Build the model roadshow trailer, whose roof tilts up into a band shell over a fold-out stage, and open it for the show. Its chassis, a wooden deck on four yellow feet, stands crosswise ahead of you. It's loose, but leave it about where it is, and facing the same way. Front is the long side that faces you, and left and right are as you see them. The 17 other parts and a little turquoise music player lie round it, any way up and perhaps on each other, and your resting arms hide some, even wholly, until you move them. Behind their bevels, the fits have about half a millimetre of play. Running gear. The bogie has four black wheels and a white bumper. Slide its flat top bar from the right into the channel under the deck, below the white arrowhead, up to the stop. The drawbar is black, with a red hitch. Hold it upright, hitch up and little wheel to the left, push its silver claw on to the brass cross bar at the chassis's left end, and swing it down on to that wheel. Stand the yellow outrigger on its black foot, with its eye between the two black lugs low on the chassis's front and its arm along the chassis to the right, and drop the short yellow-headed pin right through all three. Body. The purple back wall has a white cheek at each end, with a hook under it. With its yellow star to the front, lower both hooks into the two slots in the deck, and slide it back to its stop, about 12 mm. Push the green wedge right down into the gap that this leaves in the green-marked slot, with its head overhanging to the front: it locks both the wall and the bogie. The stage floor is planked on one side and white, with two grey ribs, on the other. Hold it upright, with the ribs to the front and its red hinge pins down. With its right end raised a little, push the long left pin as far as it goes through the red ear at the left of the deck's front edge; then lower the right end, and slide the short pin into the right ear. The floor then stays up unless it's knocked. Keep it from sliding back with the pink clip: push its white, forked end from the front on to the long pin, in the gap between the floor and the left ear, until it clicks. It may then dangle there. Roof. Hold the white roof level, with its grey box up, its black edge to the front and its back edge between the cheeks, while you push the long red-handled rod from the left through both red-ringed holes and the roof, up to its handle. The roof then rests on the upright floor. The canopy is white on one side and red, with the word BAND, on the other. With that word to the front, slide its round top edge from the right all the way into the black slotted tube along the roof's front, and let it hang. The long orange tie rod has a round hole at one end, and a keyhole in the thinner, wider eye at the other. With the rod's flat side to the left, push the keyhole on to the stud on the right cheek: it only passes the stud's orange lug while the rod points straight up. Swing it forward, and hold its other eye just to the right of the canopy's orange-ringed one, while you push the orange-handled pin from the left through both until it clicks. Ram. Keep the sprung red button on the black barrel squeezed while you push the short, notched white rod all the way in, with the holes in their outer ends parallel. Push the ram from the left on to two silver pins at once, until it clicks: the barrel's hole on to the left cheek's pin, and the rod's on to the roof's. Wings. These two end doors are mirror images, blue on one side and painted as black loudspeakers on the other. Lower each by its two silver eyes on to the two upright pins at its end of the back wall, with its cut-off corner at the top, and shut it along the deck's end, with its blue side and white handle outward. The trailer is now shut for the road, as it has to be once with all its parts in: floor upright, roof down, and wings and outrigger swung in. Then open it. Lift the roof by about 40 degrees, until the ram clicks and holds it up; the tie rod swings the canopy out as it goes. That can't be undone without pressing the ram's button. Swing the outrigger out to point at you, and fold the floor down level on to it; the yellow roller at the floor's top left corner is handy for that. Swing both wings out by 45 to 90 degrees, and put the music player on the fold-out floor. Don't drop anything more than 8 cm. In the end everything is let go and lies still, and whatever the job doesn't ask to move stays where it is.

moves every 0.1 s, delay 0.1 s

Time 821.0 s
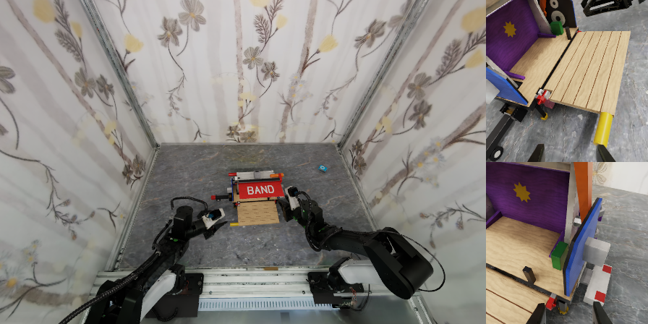C551 R545700359456539581588499548036 L482699336575541553548521415040

R501496503 L499487542491441483500
R501496503 L497491550494444484495
R501496503 L497491557498448485500
R501497503 L493485551504461486500
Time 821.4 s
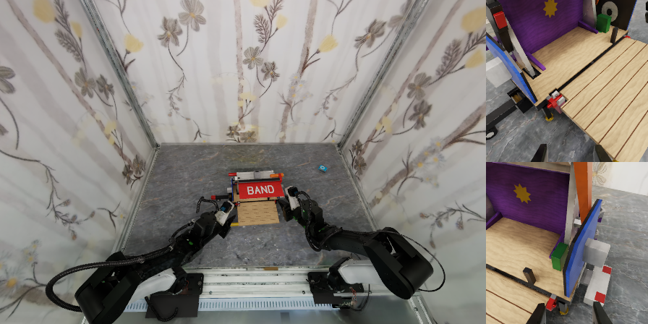C551 R545700359456539581588499548036 L489704345545548575584507446035

R501497503 L493479539508474487500
R501497503 L494476523508485489500
R501497503 L497480514506491492500
R501496503 L498484509505494494500
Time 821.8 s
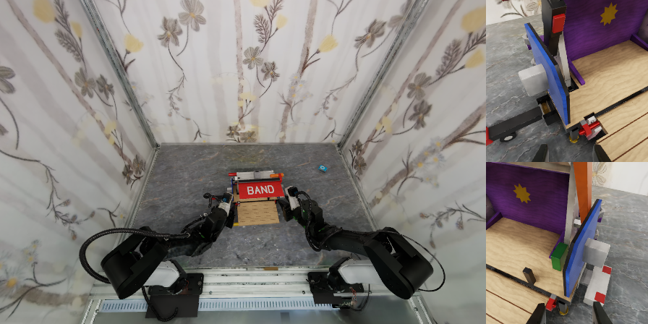C551 R545700359456538581588499548036 L487702353533542585593503463035

R501497503 L499487507504496495500
R501497502 L499489506503496496500
R500498501 L499490505502497497500
L499491505502497497500
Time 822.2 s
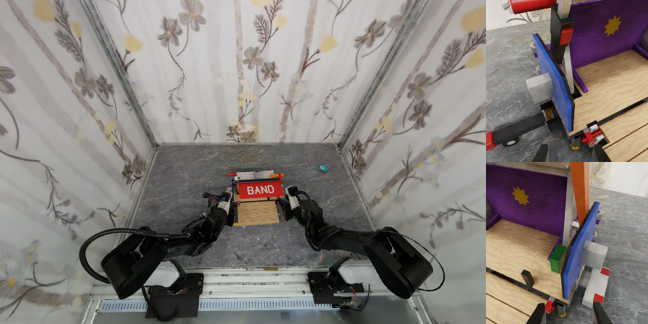C551 R545700359457538582588499547036 L487701353532540586593502464035

R501498501 L499491505502497497500
L500492505502497497500
L500491505502497497500
L499492505502497497500
L499491505502498497500
L500491505502498497500
L500491505502498497500
L501491504502498497500
L501491504502498497500
L501491504502498497500
L500491505502498497500
L500491505502498497500
L500492504502498498500
